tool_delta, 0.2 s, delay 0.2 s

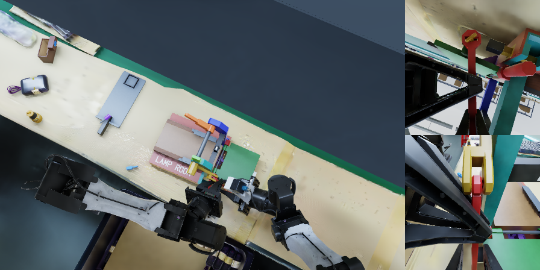R 60 975 122, -85 38 36, 39 0 92, 25. L 44 938 129, 51 50 70, -86 37 35, 8. Camera 1053, 0 96 27, 100 0 0

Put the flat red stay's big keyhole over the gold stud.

R500500500500500500482 L500500500500500500492
